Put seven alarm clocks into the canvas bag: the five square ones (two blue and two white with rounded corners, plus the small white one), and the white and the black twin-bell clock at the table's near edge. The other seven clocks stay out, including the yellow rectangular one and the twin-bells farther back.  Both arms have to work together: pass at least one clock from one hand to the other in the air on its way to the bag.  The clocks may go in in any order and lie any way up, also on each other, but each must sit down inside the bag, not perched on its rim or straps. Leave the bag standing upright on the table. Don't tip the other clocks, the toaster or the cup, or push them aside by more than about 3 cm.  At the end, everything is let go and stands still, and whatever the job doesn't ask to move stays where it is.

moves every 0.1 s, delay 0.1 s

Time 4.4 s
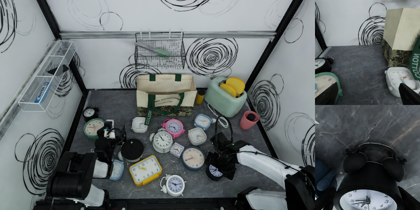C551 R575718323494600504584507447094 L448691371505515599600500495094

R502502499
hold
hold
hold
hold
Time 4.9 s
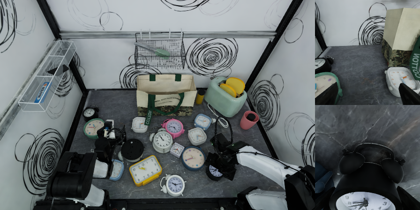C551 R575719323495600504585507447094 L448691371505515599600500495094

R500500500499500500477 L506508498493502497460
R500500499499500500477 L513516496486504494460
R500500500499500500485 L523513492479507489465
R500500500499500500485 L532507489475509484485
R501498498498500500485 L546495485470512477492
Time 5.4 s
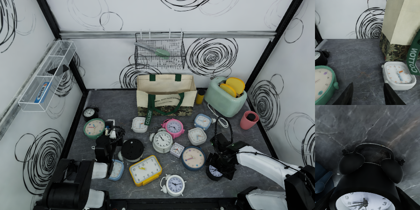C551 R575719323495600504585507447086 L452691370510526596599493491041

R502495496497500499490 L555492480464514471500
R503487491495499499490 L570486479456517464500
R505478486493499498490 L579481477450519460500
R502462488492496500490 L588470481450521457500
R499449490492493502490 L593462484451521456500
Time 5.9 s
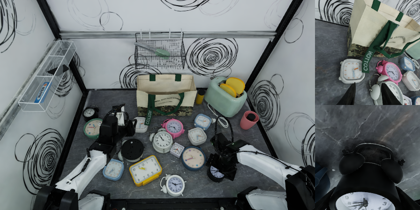C551 R577715320497600498585501447086 L478674370547546576583448480041

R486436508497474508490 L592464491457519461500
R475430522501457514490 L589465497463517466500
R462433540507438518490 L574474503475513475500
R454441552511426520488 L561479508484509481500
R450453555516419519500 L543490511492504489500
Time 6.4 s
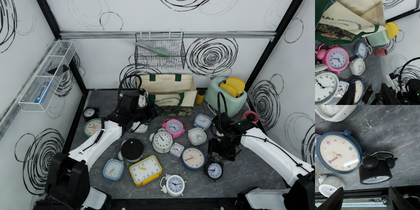C551 R566689336484599501599516494071 L510662373577545545553416493041

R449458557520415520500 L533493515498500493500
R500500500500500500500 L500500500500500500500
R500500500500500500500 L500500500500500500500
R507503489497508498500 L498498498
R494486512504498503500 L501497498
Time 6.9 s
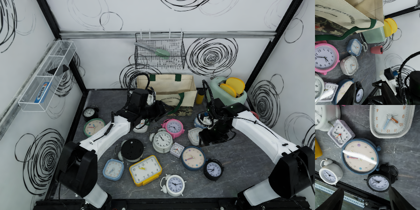C551 R560686343479598497593521530071 L516663375579545542551414496041

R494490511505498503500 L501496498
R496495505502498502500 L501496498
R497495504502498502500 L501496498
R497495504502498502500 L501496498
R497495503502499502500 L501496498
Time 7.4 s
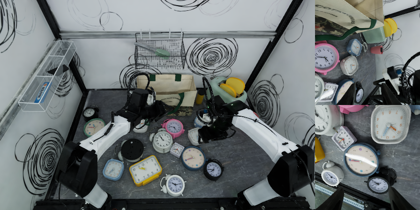C551 R559684346478597500592521532071 L516663375579545542551414496041

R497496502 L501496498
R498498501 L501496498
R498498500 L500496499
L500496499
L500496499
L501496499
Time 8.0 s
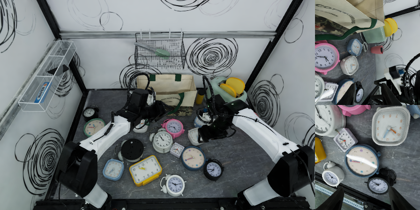C551 R559683346477597501592522532071 L516663375579545542551414496041

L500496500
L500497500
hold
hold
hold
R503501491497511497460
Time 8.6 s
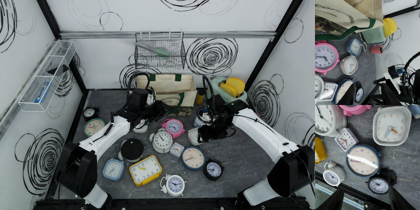C551 R559683346476597501592522532071 L516663374579544542551414496041

R506501482494522495460
R507503467492538492464
R509505454490551489484
R507510449491559489492
R504514452493564490500
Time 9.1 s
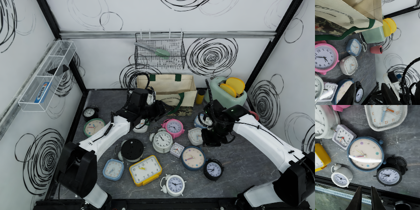C551 R557683335481598501598519495016 L516663374579544542550414495041

R503523455495564491500
R502529458496562492500
R500539466498553493500
R497545474500544493500
R498556487502531495500
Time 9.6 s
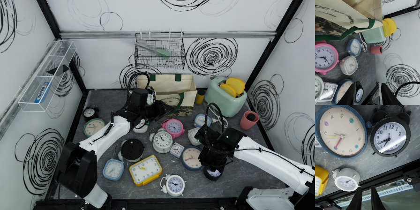C551 R555695315492600499579506439016 L516663374579544542550414495041

R499563495504520497500
R508559503504511496500
R514550507503504495500
R519528514505501497500
R525513517505499498500
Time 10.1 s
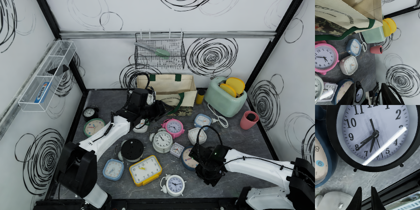C551 R557715311496600497570501428016 L516663374579544542550414495041

R531505517504498497500
R535503514503497495500
R535501512501496494500
R535499512500497494500
R533493506499498493500
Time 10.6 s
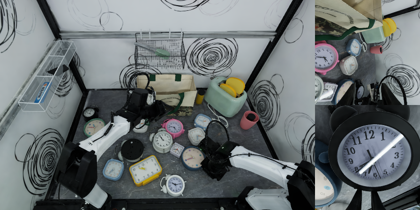C551 R566715319494600499568503427016 L516663374579544542550414495041

R530487502499498493500
R521477499500497494540
R517471499501496494540
R515469512507492497540
R517469526514489499538
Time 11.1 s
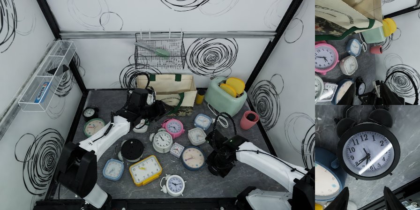C551 R570706322494600501570505428064 L516663374579544542550414495041

R527484534516488499529
R533498536517486499510
R530509524509490496500
R522515511502494495500
R511512502499495495500
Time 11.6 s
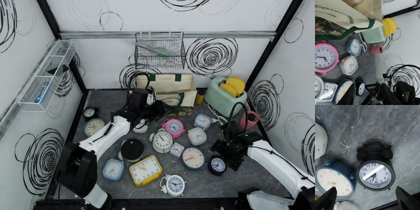C551 R579702333491598515574517435093 L516663374579544542550414495041

R507511499498497496500
R507508498499498497500
R507507498499499497500
R506507497499500497500
R506507497499500497500
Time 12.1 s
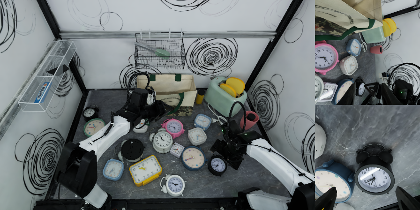C551 R580703333492599514576515437093 L516663374579544542550414495041

R505506497
R505504499
R504502501
R503501501
hold
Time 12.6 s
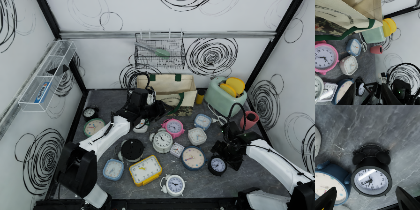C551 R581705332494599513577513437093 L516663374579544542550414495041

hold
hold
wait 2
R497502498499509500500
R494504496498518500500
R492505495497519501500
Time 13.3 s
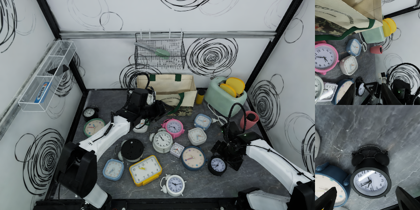C551 R581706332495599513573512433093 L516663374579544542550414495041

R491505495496517502500
R495503497498512502500
R496501498499508502500
R497500499500505501500
R497499499500503501500
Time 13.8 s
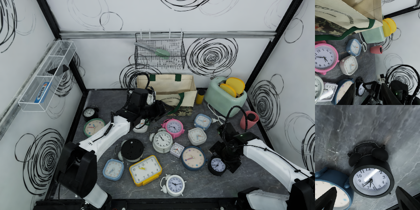C551 R580707331496599511564511424093 L516663374579544542550414495041

R497499499
R497499499
R497499499
R498499499
hold
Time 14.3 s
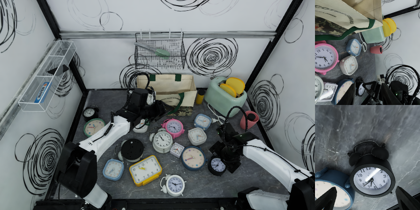C551 R579707331496599511562511423093 L516663374579544542550414495041

hold
hold
R500502500498499500500
R500505499497499500500
R500511497493499498500
R501517495490499497500
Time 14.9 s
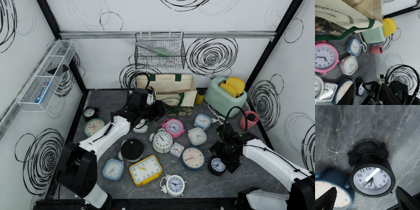C551 R579708330497600509562509422093 L516663374579544542550414495041

R501521494489500497500
R500521496489500498500
R496520499495500500500
R493520501500500502500
R495515499502500502500
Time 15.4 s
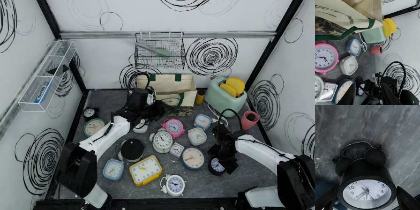C551 R579715329500600498562499422093 L516662374579544542550414495041

R497511497501500501500
R499506499
R499503499
R499502499
R500501498
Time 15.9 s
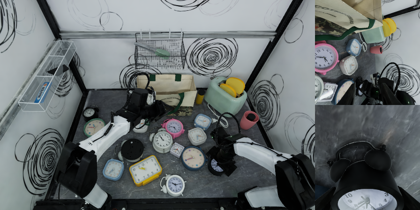C551 R579718329499600500562500422093 L516662374579544542550414495041

R500501498
R500501498
R500501498
R500501498
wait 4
R500500500499499500478
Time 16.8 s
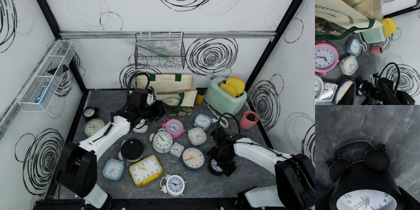C551 R579719328499600500562500422093 L516662374579544542550414495041

R500500500499499500478
R500500500500499500486
R500500500500500500486
R501497499499500500486
R501493499
R502485494497499499490
R503476488495498499490
R501458489495495500490
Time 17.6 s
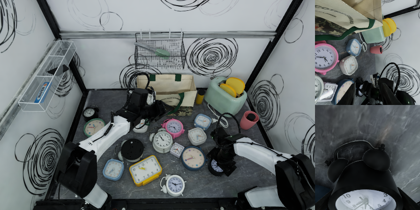C551 R579717327500600496562497422085 L516662374579544542550414495041

R499443491496492502490
R487435505498476507490
R477434516498461511490
R463438533503442516490
R453443545508429519490
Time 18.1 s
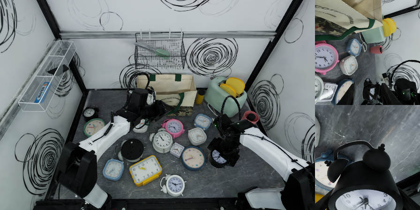C551 R572693334491600497582506444085 L516662374579544542550414495041

R448451552515421521490
R445455554521417522490
R445460554526418522490 L502502502
R445462554530419521490 L503503504501499500500
R451468549529431518490 L509501507502498498500
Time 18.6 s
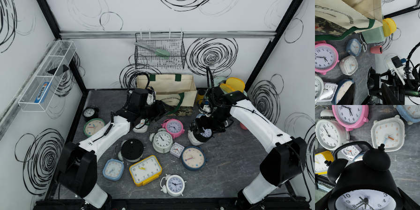C551 R553677358468595501589530536085 L516662375579544542550414495041

R456471543527442516490 L515500509503497496500
R469478530521461511490 L517501506502498496500
R478482522516475508490 L516505504500499497500
R486488510510486506490 L509510505
R489490506506491505490 L505513505497498500500
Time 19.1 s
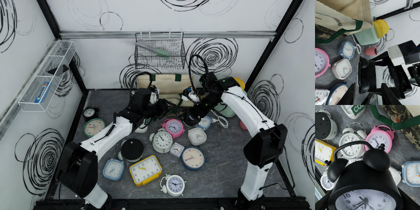C551 R543671371457590505559524577085 L521658375582537544546412489041

R490492503504494505490 L503514505497498501500
R490493503503496505490 L502514505497498501500
R491493503503497505490 L502514504496499501500
R491493503503497505490 L502514504496499501500
R492493504503498504490 L502513503496499501500
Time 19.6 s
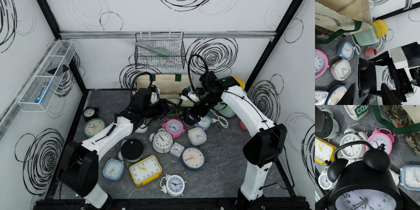C551 R542671371456590504556524580085 L522660376582538544546412491041

R494494504503499503490 L501508502
R496496503 L501503500
R498499502
hold
hold
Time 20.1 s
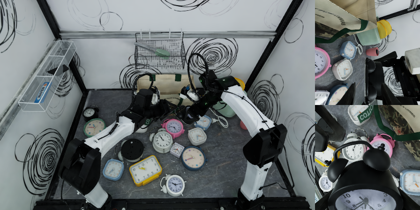C551 R541669372453588506554523581085 L522662376581539544546412493041

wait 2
L506501504501499500500
L512501509502499500500
L517506508501499501500
L517507507500500501500
L510502505
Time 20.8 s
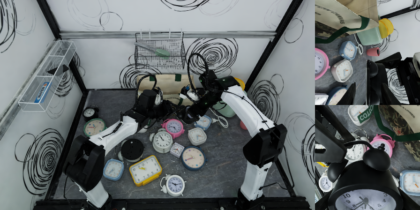C551 R541669372453588506554523581085 L526665377580541543548412494041

L504496504
L501493504
L500492504
L500492503
L501492503
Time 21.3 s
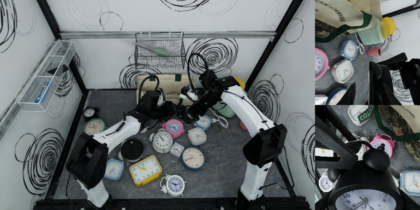C551 R541669372453588506554523581085 L527666378580541543548412494041

L500494503
L500496502
hold
hold
L499501500500500500460
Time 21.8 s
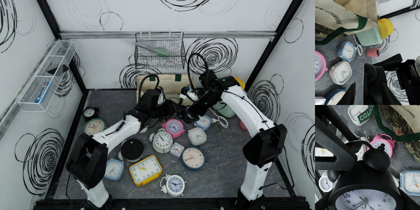C551 R541669372453588506554523581085 L528664378581540544547412493041

L500501500500500500460
L500501500500500500483
L501497499
L501498500
L501498500
L501498500
L500498500
L500498500
L500498500
L501498499
L501498499
L501498500
L500498500
R504502499498500499514 L500497499
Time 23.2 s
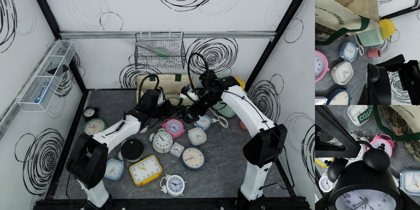C551 R541669372453588506554523581085 L527665379580541544548413493004

R507502499497500499509 L501496499
R512489494498500500507 L501496499
R516475491500499500500 L500499498
R527464490503498501500 L496500501499499501498
R538457489506497502500 L492501504498497501498
